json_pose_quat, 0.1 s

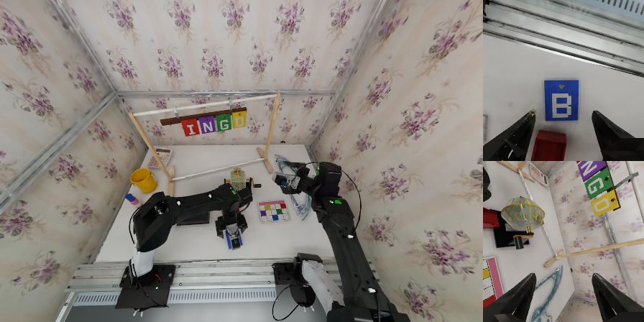R 318 -238 275, 76 53 -36, 55 -24 80, 79. L 146 -28 53, -33 -7 -94, -26 97 2, 81. Camera -56 -60 791, 64 -2 -77, -2 -100 1
{"right": {"position": [0.318, -0.238, 0.275], "rotation": [0.119, 0.561, 0.605, 0.552], "gripper": 0.079}, "left": {"position": [0.146, -0.028, 0.053], "rotation": [0.172, 0.129, -0.976, 0.014], "gripper": 0.081}}

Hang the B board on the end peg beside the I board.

{"right": {"rotation": [0.118, 0.561, 0.605, 0.553], "gripper": 0.080}, "left": {"position": [0.144, -0.030, 0.037], "rotation": [0.161, 0.126, -0.979, 0.022], "gripper": 0.082}}
